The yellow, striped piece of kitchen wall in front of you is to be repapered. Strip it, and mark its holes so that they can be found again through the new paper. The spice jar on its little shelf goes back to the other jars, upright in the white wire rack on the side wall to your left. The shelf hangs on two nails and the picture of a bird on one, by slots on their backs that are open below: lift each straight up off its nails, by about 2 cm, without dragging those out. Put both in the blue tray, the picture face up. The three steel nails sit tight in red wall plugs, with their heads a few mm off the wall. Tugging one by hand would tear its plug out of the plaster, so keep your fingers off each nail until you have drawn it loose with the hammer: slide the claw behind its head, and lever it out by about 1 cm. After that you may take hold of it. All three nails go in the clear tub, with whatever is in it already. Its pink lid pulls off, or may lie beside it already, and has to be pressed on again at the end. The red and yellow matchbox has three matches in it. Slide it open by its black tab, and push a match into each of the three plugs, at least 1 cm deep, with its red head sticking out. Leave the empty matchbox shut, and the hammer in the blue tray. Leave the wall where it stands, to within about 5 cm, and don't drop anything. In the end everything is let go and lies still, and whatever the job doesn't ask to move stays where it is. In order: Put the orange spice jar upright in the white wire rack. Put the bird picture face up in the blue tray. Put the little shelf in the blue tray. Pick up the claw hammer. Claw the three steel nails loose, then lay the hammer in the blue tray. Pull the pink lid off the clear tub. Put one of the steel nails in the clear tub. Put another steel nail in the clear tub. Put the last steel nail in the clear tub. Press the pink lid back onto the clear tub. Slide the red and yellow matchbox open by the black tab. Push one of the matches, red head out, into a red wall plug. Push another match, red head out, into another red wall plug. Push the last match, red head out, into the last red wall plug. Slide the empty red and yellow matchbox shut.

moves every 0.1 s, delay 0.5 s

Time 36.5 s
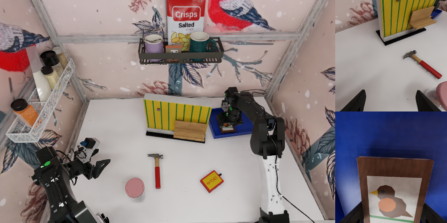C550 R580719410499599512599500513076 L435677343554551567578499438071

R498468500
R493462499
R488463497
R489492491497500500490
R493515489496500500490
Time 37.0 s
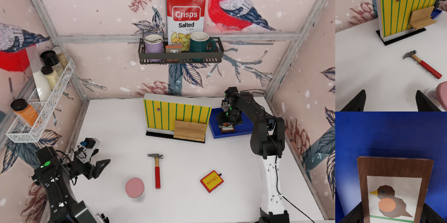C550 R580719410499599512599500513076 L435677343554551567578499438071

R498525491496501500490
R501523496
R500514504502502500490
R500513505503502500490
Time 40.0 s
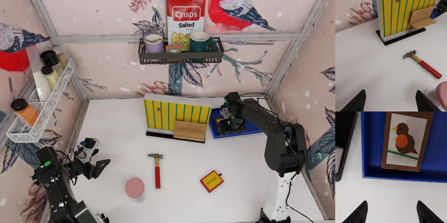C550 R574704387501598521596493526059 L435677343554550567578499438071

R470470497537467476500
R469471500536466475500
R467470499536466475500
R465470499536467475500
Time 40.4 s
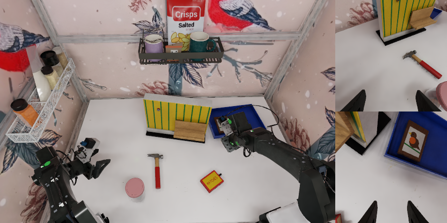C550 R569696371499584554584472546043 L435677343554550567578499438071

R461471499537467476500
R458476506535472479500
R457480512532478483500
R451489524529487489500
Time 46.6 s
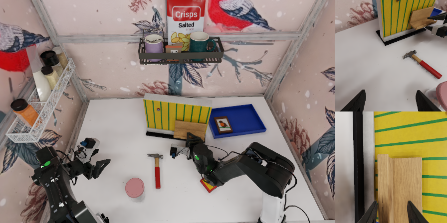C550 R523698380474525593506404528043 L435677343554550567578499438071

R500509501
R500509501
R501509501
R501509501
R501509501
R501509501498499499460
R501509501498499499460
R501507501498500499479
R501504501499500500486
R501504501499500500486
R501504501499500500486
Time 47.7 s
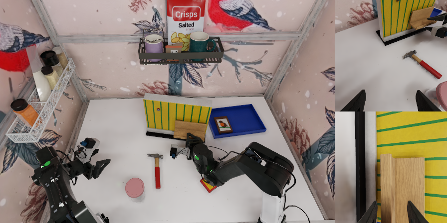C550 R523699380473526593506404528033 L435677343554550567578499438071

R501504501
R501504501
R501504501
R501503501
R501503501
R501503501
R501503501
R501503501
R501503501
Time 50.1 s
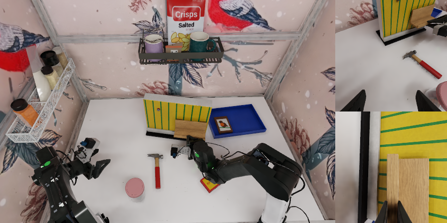C550 R523698379472532591503406534015 L435677343554550567578499438071

R501468508508503505490
R501469508508503505490
R501468508508503505490
R500464506509503505490
R499460505509502506490
R500457505510502507490
R500456505510502507490
R500463504509502506490
R500469504507502505490
R500471503507502504490
R500471503507502504490
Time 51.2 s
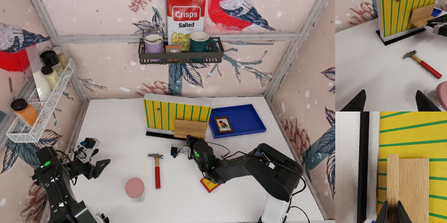C550 R523697379472531591503406533015 L435677343554550567578499438071

R500479503506502503490
R500487503504502501490
R500487503504502501490
R500486503504502501490
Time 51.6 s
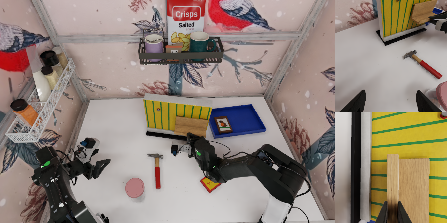C550 R523694380471529591505405531015 L435677343554550567578499438071

R500486503504502502490
R500486503504502501490
R500486503504502501490
R500486503504502501490
R500486503504502501490
R500486503504502501490
R497485502505502502490 L514506504494493502484
R495483500505501503490 L529511509487485504484
R493481498505500503490 L544518515480474506492
R492481497505500504490 L541522522476462508500
R495479480504500504490 L533526530473452508500
R496476464504501504490 L527529535472444510500
R511475451497505510490 L523527539475440513500
R529483446488511514490 L525519541481441515500
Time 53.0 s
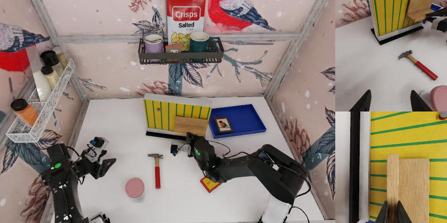C550 R523693380471528592504405531015 L446679343553556563578498437056

R551493459478518519490 L525523531488449513500
R562503470471523521490 L527529521493458511500
R567515476466524522490 L519533509497469508500
R569523478462524522490 L515532505500479506500
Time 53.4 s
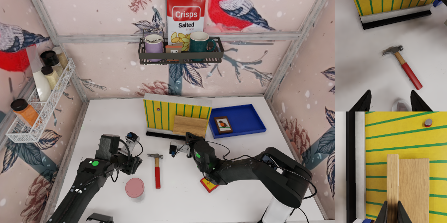C550 R521687375470524592507404527015 L468688345533580549589490456056

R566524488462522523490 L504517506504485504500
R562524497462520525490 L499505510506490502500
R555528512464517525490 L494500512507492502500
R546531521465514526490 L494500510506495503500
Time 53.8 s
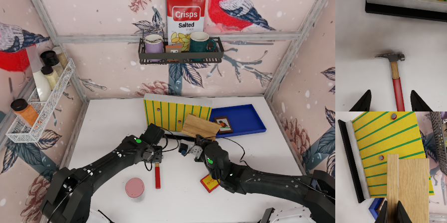C550 R533675364476530593534413536015 L483698353505592539600497494056

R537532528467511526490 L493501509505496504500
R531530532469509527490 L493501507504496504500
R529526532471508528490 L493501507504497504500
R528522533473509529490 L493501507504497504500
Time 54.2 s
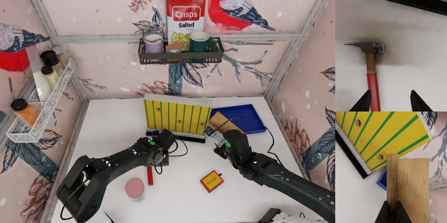C550 R558674368491552585565438544015 L487704352499593536600499505056

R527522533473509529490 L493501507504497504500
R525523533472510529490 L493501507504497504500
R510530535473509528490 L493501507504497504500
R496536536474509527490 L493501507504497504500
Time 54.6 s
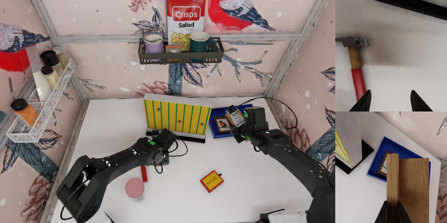C550 R578679383494571570586468540015 L488704353499593538600498507056

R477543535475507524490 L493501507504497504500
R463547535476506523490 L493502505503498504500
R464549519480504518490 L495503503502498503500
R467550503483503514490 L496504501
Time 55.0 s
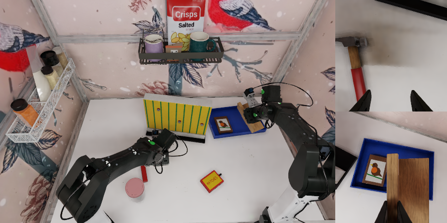C550 R594681402486581557596496529015 L488704353499593538600498507056

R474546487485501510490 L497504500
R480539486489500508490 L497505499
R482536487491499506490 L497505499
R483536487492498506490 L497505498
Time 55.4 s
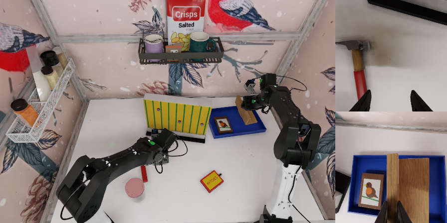C550 R595691422476584548597517519015 L487703354497591541600500509056

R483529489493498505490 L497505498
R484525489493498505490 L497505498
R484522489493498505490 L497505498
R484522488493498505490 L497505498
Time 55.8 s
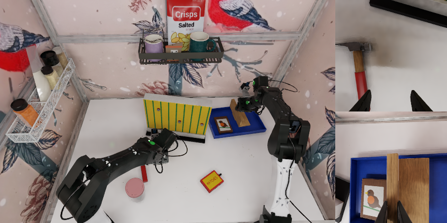C550 R592699423473586542596524514015 L486703355496591542600500510056

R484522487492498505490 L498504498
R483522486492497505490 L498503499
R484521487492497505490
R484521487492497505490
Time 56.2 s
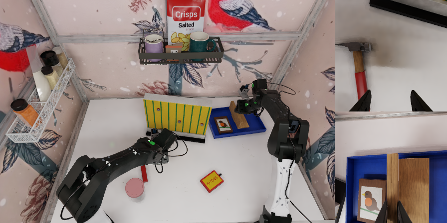C550 R592702423472586543596524514015 L486703355496591542600500510056

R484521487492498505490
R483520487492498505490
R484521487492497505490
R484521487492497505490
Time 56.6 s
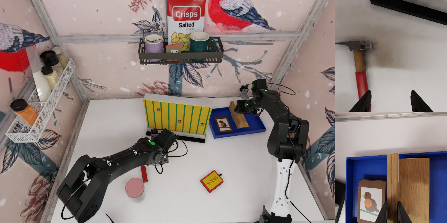C550 R592703423472586543596524513015 L486704354495591541600501510056

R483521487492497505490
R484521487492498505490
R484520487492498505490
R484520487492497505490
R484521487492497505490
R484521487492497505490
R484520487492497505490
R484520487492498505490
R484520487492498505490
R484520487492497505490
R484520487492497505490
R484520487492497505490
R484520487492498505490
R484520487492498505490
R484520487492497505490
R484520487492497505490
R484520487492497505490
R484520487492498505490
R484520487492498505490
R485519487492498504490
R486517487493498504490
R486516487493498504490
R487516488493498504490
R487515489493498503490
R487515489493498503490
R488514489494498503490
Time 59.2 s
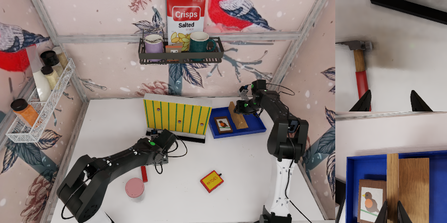C550 R591704423471586542596525514015 L486704354495591541600501510056

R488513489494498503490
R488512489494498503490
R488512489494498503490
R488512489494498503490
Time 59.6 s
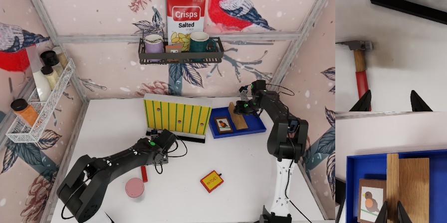C550 R591704423471586542596526514015 L486704354495591541600501510056

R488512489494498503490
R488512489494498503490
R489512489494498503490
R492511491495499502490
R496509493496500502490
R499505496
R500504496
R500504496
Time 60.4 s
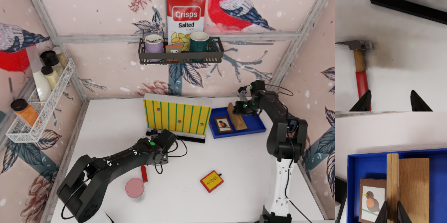C550 R589705422469586540595527514015 L486704354495591541600501510056

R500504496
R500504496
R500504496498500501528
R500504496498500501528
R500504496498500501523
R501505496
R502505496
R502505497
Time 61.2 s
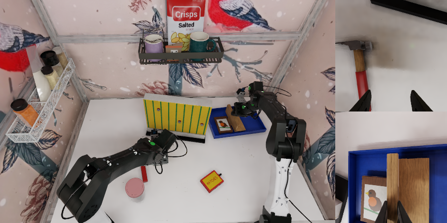C550 R588707421468587538595528515017 L486704354495591541600501510056

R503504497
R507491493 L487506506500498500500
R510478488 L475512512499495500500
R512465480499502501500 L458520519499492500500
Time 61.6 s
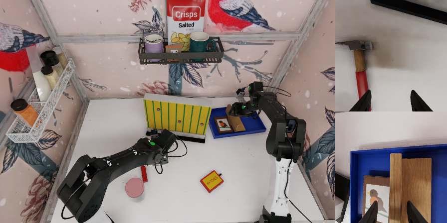C550 R587707421467586537594530515042 L486704354495591541600501510056

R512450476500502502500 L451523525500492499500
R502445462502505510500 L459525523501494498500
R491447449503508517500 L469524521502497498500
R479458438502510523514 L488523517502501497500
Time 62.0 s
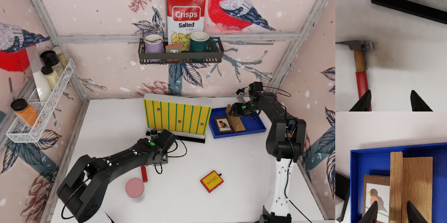C550 R587707420466587536594531515042 L484705355494591541599502511056

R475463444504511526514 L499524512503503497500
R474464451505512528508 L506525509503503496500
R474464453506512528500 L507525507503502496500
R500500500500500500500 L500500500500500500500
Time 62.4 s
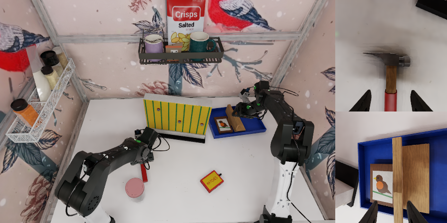C550 R588699411462586533592537510042 L466714360486592537597505525056

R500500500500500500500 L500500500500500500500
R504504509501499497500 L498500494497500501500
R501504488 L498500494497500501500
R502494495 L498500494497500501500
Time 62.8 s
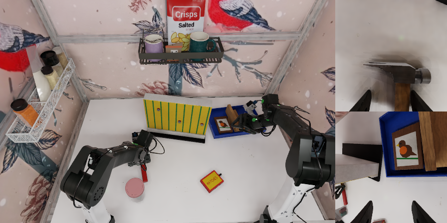C550 R580693387445576534581559498056 L463721362486591538597504525056

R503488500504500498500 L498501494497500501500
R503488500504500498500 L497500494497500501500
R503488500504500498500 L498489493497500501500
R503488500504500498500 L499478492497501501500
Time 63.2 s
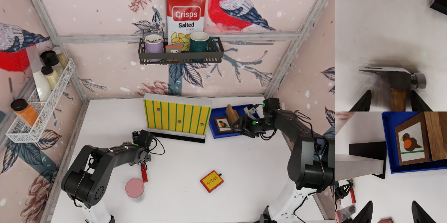C550 R579695386442574534577563495056 L464721364487590541597502525056

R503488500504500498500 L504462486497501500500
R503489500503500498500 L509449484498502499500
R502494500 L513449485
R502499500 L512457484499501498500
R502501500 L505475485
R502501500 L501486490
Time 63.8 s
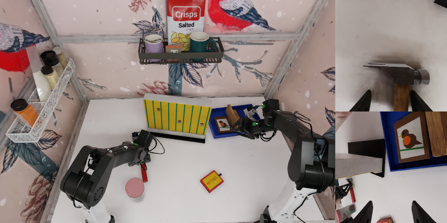C550 R579695385442574534577563495056 L463720361486592538597505525056

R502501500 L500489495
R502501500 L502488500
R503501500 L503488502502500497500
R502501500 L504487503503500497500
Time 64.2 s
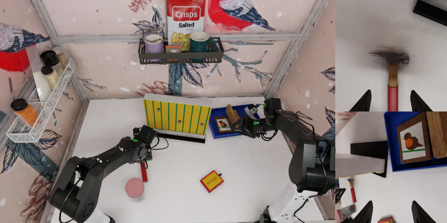C550 R579692385442574535578563496056 L467708358488592538597504522056

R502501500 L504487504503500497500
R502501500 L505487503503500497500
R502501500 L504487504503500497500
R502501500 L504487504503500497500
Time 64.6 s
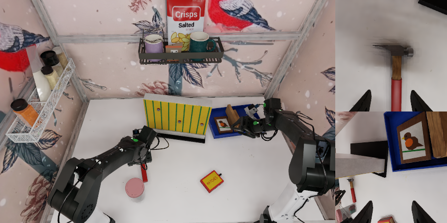C550 R579692385442574535578563496056 L466708355486593534597506523056

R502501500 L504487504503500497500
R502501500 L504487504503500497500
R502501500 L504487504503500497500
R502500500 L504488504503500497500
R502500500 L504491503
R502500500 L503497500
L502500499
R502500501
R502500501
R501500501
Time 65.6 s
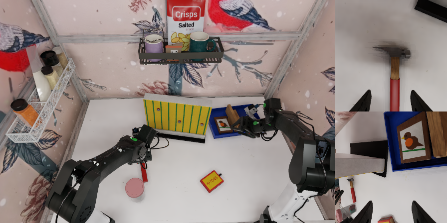C550 R579692385442574535578563496056 L466705356488592537597504523056

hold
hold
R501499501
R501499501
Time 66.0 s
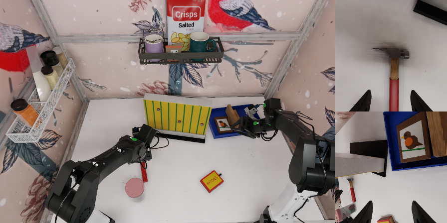C550 R579693385442574535578563496056 L467704356488592537597504523056

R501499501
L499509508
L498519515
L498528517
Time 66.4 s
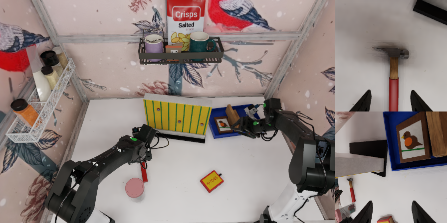C550 R579693385443574535578562496056 L467704356488592537597503523056

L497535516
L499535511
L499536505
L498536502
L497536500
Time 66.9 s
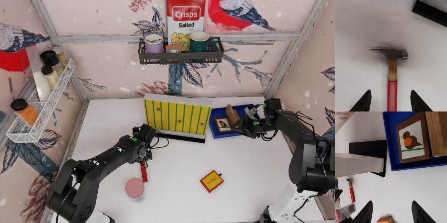C550 R579693385443574535578562496056 L467706358489592537597502524056

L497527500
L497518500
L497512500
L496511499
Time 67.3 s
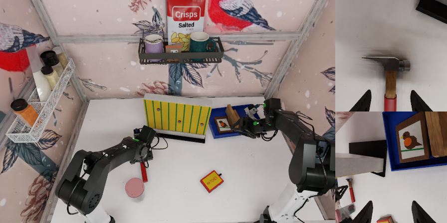C550 R579693385443575535578562496056 L467714361489592537597501524056

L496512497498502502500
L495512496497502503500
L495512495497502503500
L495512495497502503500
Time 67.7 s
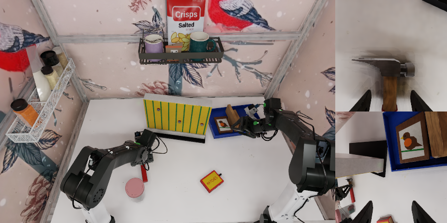C550 R579693385443574535578562496056 L467719362490592538597501524056

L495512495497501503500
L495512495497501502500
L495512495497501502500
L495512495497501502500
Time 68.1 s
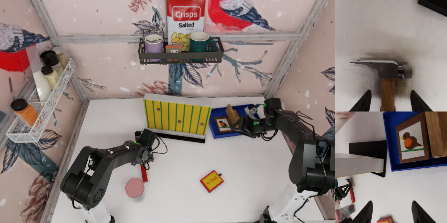C550 R579693385443574535578562496056 L468719362490592539597500524056

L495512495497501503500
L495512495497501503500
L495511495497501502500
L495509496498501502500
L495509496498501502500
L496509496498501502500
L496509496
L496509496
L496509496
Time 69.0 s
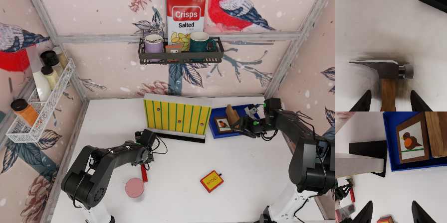C550 R579693385443574535578562496056 L468720362490592538597501523056

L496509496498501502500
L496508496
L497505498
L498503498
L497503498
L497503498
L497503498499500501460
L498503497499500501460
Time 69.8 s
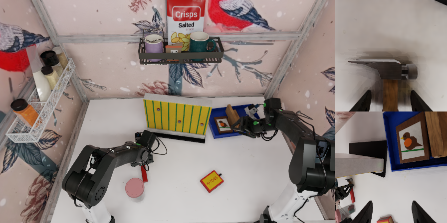C550 R579693385443574535578562496056 L467721362490592538597502523056

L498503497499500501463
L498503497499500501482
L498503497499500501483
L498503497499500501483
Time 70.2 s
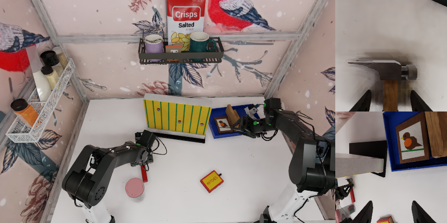C550 R579693385443574535578562496056 L467721362490592538597502522047

L498503497
L499489497
L501475497
L502459497
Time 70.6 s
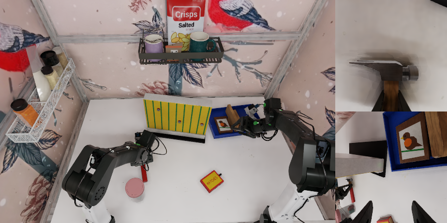C550 R579693385443574535578562496056 L467721362490592538597502522018

L505444499
L515435505503500492490
L523435507504500485490
L531448503503500476490
L536460501502500469490
R488495492501504508500 L541467501502500464490
R475490483501508516500 L544467505503499461490
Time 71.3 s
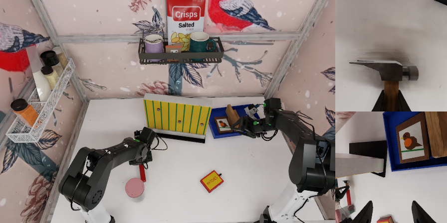C550 R579693385443574535578562496056 L466715360488593534597504522018

R459484471501512528500 L547467507505500459490
R446478468501515536500 L549465508506500458490
R441473469502516541500 L550462510507500457490
R441468473503517544500 L551458512508500457490
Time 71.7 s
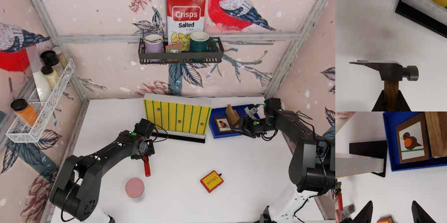C550 R579692385443574535578562496056 L474704361507594534597485521018

R442464477504518544500 L551454514509501456490
R443461478504519544500 L551451514510501455490
R449462484504517537500 L551448515510501454490
R458464491505516531500 L551446515511502454490
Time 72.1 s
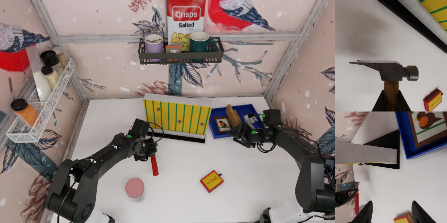C550 R569690373434561543563577487056 L483702359535588532586456525018

R466470498505515523500 L552445515511502454490
R470479497504513517500 L551446513511503454490
R473487497503511511500 L550445510511504455490
R476495498501510507500 L547440509512504455490
